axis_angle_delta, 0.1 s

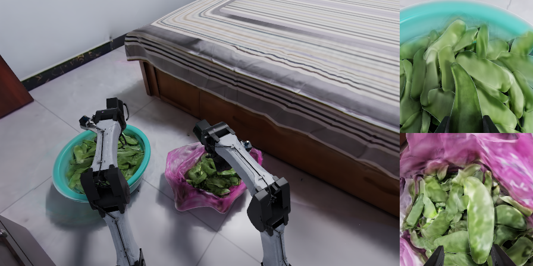R 372 -80 195, 26 -32 -91, -94 -29 -17, 48. L 442 433 222, 15 62 -77, 97 -25 -1, 33. Camera -88 12 890, 67 2 -75, 2 -100 0

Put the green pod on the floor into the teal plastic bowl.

right gripper: 4.7
left position: -0.2 -0.2 0.0; rotation: -0.23 0.53 -0.81 0.3; gripper: 3.1
